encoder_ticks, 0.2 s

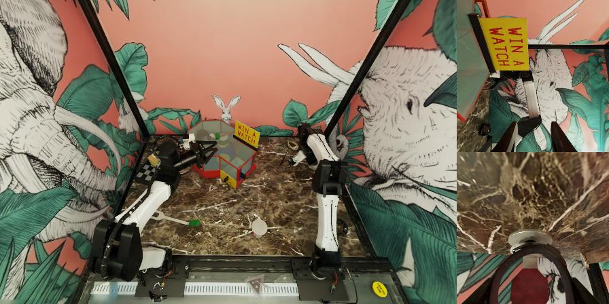R joints -3 144 133 -70 29 -110, 517 -408 68, 13 -50 -86, 97 25 0, 70. L joints -10 76 51 25 46 -90, 368 113 325, 55 -84 0, 0 0 100, 32. Camera -122 58 874, 65 0 -76, 1 -100 1
2016,3682,3557,1257,2376,801,70,1929,2917,2633,2336,2566,1020,32

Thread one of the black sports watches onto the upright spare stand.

2026,3682,3556,1239,2380,829,60,1929,2917,2633,2336,2566,1020,33
